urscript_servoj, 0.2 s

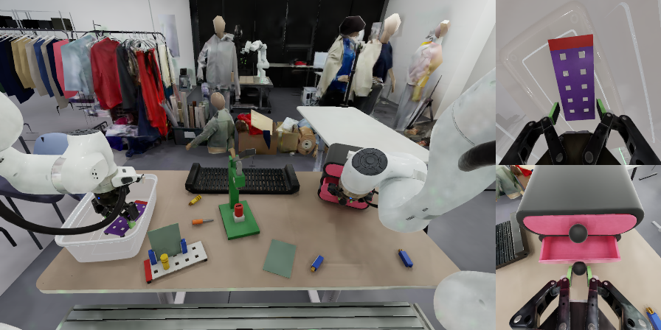R joints -48 -17 52 -152 -66 174 96, 513 -368 91, 59 -27 -76, -42 -91 0, 31. L joints -7 -4 9 -148 1 146 16, 451 419 18, 4 -1 -100, -24 -97 0, 83. Camera -118 11 589, 86 -3 -50, -2 -100 2
servoj([-0.8379, -0.3034, 0.8989, -2.6582, -1.1513, 3.0343, 1.6838]) # right
rq_move(161) # right
servoj([-0.1259, -0.0726, 0.1526, -2.5792, 0.0140, 2.5522, 0.2735]) # left
rq_move(0) # left

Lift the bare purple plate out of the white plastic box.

servoj([-0.4511, -0.3128, 0.5787, -2.7405, -0.7309, 2.9452, 1.2812]) # right
rq_move(253) # right
servoj([-0.1289, -0.0579, 0.1525, -2.5832, -0.0001, 2.5744, 0.2829]) # left
rq_move(1) # left
